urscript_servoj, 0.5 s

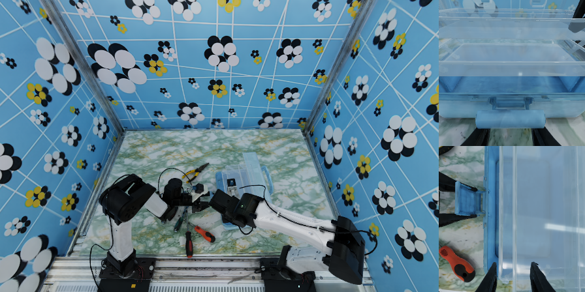R joints 62 75 56 -56 22 49, 184 -101 140, 45 4 -89, 14 -99 3, 35. L joints -32 114 31 63 48 16, 262 -12 63, 13 -96 -24, -99 -14 1, 45. Camera -114 -53 901, 63 1 -77, 1 -100 -1
servoj([1.0763, 1.3025, 0.9820, -0.9710, 0.3908, 0.8611]) # right
rq_move(158) # right
servoj([-0.5612, 1.9858, 0.5383, 1.0909, 0.8296, 0.2748]) # left
rq_move(132) # left

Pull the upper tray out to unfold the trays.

servoj([1.0756, 1.2983, 0.9855, -0.9687, 0.3874, 0.8608]) # right
rq_move(255) # right
servoj([-0.5594, 1.9852, 0.5373, 1.0925, 0.8308, 0.2671]) # left
rq_move(163) # left
